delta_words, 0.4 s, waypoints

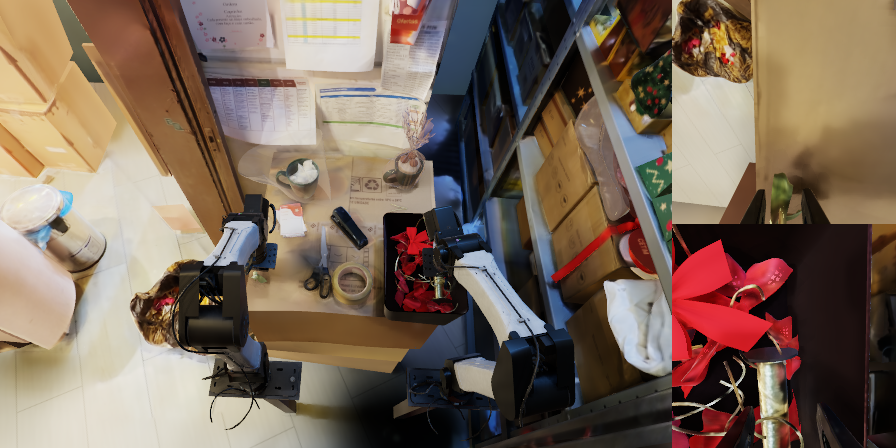R 270 875 381, 22 93 31, 97 -21 -6, 41. L -201 939 404, -12 99 7, 99 12 -5, 25. Camera 979, 0 87 49, 100 -1 0

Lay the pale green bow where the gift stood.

R right 3 down 42 away 8 ccw 1 tipright 1 open 1 L left 1 up 15 near 1 tipaway 1 open 21
